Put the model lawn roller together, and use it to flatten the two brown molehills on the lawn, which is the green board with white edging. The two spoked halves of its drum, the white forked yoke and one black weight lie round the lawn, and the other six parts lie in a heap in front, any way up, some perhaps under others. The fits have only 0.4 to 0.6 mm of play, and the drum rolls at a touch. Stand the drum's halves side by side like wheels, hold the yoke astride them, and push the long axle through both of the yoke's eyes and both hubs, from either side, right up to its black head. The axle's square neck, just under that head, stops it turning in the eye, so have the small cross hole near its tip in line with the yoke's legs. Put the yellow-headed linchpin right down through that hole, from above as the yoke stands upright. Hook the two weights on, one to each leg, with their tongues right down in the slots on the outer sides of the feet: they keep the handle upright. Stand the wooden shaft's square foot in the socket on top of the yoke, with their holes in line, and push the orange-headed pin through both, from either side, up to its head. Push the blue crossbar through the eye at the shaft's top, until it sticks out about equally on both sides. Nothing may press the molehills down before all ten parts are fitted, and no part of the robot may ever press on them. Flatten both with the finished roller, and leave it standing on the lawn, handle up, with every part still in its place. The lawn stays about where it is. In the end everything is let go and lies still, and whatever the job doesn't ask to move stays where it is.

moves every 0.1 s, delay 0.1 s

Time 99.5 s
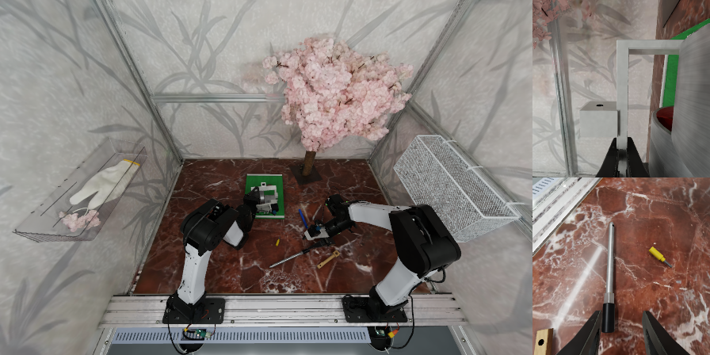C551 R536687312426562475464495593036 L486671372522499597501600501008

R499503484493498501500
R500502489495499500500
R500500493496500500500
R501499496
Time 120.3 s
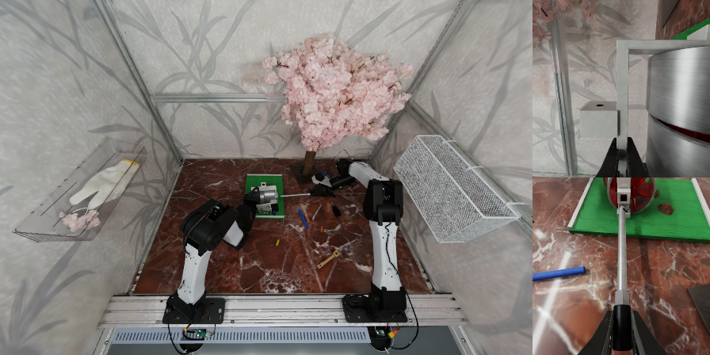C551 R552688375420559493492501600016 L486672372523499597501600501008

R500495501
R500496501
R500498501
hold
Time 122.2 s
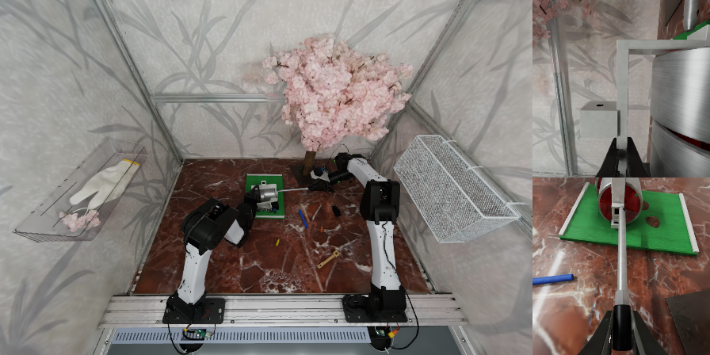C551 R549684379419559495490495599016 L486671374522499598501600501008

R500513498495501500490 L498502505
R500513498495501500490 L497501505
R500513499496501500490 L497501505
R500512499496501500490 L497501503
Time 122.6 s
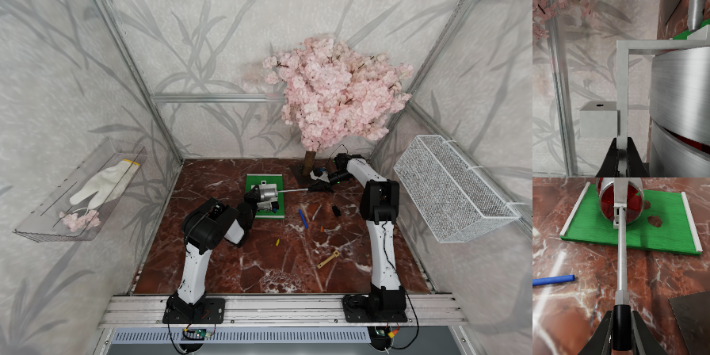C551 R549685379419559494491498600016 L486671374521499598501600501008

R500509499 L499501502
R500505500
hold
hold
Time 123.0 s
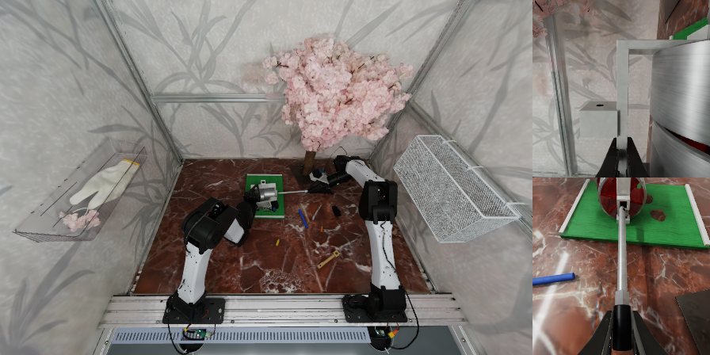C551 R549687378419559493491500600016 L486672375521499598501600501008

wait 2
R502500501
R503500501502500500490 L501500499500501500493
R503500501
R503499501
R503499500
R503499500
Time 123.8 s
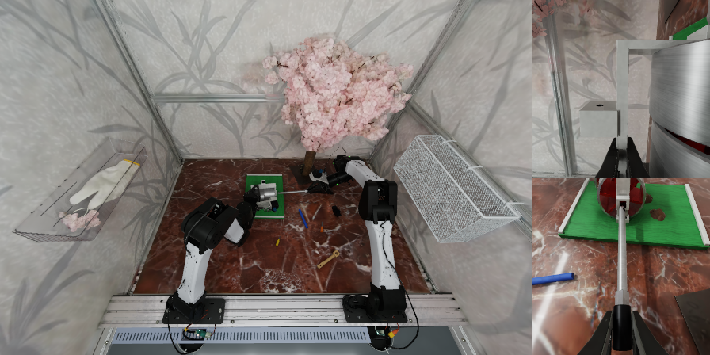C551 R549688379419559493491500600016 L486672375521499598501600501008

R503499500
R502497501
R501497501
R501496501
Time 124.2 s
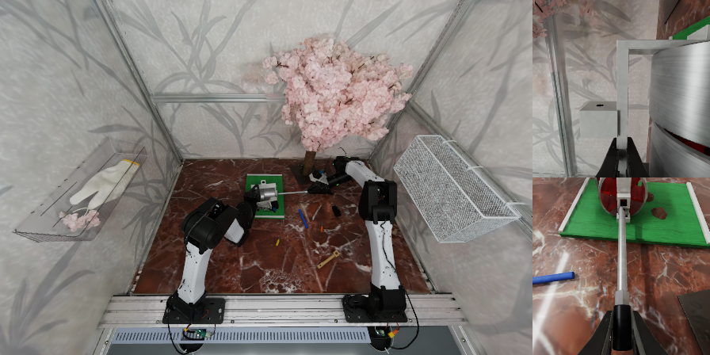C551 R549688378419559493491500600016 L486672375521499598501600501008

R501496501
R501496501
R501496500
R501496501
R501496501
R501496501
R500496501
R500496501
R500496501
R500497500
R500497500
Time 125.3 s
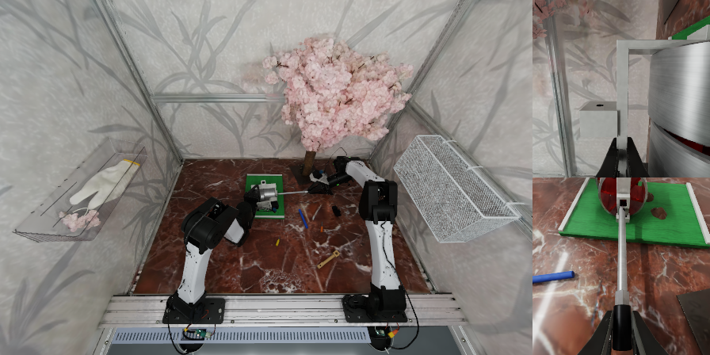C551 R549688378419559493491499600016 L486672375522500598501600500008

hold
hold
hold
R500502500
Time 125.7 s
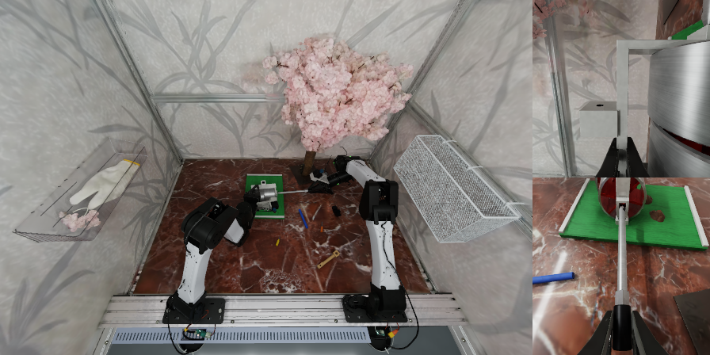C551 R550687379419559494491498600016 L486672375522500598501600500008

R500502500
R500501500
R500499501499501501490
hold
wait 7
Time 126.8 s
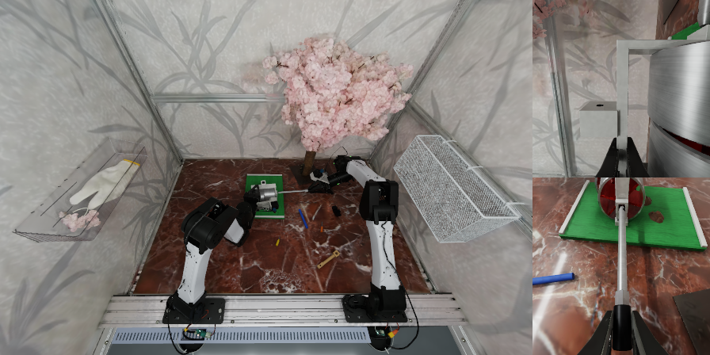C551 R549687379419558494492498600016 L486672375522500598501600500008

hold
hold
hold
hold
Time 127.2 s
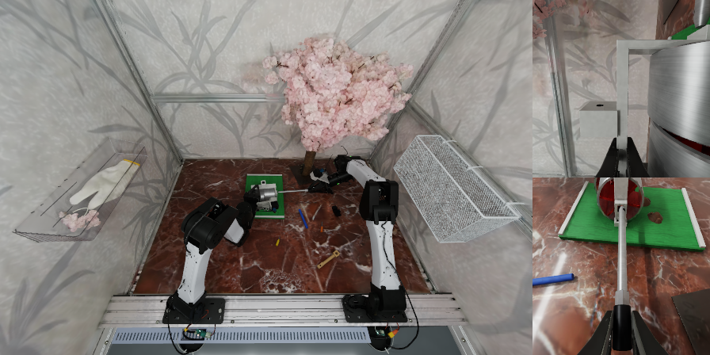C551 R549686379419558494492499600016 L486672375522499598501600500008

hold
R500502499
R500503499
R500503499
R500503499
R500503499
R500503499
R500503499
R500502499
R500502499
R500502499
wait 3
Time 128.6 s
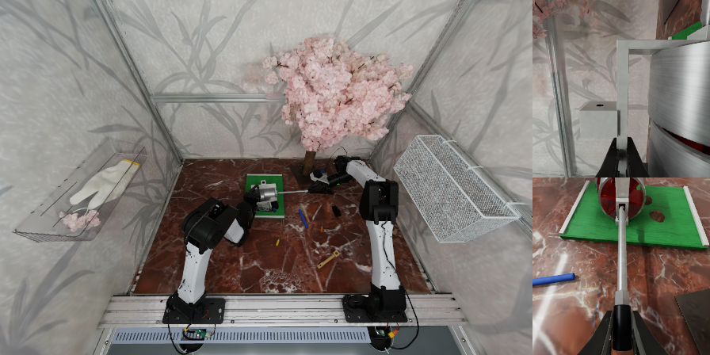C551 R549687378419558494492499600016 L486672375522499598501600500008

hold
R498499500501500499490
R495498499
R494497499
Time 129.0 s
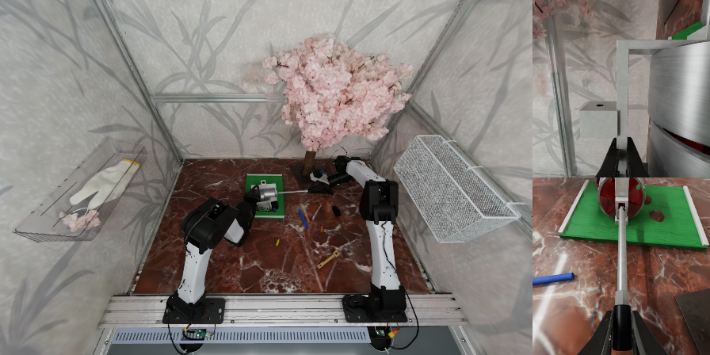C551 R549688378419558494492500600016 L486672375522499598501600500008

R495494500
R494491501503499499490
R493491501503499499490
R492490501503498499490
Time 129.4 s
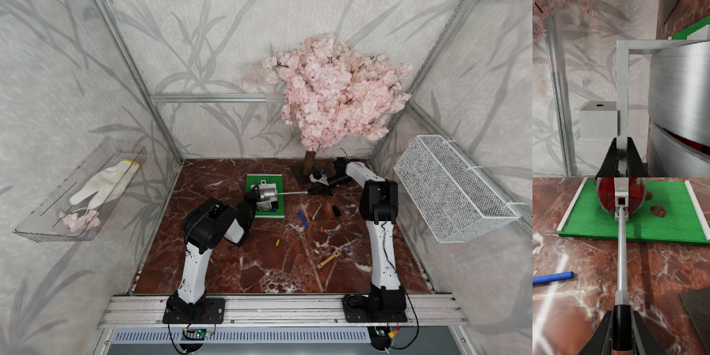C551 R549689378419558494493501600016 L486672375522499598501600500008

R491490500503498499490
R492490500503498499490
R493490500503499499490
R494490500503499499490
